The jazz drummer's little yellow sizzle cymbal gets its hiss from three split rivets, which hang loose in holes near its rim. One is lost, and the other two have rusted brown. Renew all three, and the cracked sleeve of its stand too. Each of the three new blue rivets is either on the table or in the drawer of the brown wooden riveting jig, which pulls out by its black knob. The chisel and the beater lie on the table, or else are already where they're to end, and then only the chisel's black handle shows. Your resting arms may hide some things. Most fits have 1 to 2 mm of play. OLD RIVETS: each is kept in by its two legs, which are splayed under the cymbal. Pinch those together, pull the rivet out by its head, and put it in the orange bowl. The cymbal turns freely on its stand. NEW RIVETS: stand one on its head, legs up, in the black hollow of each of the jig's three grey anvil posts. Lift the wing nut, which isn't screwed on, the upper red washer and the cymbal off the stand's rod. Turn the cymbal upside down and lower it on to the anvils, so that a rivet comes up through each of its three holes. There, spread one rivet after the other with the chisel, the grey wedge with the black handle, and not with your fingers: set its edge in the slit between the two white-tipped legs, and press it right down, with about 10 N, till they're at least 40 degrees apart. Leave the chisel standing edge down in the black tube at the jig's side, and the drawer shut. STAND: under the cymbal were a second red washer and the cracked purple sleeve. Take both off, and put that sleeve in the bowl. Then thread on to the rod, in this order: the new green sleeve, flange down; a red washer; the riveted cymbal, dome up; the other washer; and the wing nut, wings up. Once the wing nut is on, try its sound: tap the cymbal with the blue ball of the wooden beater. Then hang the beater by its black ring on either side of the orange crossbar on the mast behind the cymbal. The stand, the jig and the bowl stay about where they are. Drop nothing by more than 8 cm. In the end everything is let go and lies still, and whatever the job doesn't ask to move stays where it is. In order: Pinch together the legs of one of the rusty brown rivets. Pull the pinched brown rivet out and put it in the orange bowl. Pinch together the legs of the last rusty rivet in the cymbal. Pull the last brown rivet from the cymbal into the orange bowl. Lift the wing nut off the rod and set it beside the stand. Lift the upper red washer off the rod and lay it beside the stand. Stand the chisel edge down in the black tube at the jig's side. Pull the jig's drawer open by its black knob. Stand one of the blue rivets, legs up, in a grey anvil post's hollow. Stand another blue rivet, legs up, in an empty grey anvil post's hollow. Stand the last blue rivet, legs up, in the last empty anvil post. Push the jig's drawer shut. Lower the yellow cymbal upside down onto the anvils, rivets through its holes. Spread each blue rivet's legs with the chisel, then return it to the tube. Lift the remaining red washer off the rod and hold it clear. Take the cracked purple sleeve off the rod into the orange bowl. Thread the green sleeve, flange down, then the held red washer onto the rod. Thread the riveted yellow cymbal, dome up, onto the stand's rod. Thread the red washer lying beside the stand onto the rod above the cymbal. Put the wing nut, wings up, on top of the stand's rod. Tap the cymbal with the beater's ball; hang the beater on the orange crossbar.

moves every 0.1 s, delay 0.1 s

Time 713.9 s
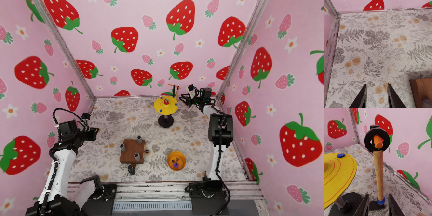C550 R535675420419522555557508582030 L398676355506567574600500492031

R522482465500512494500
R523492461496513494500
R525495460495515493500
R530495461495517493500
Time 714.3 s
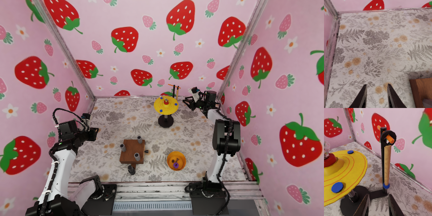C550 R538672411425526561564508576030 L398676355506567574600500492031

R529498461494517493500
R529498460494517493500
R528500459493517492500
R528502460492516493500
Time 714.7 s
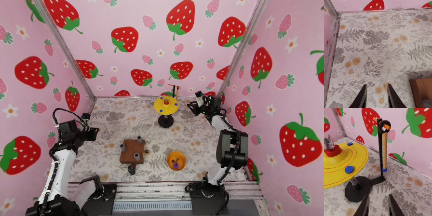C550 R545672400437535570576508565030 L398676355506567574600500492031

R528503459491517493500
R529505457491517493500
R527508457490517494500
R528508456490517494500
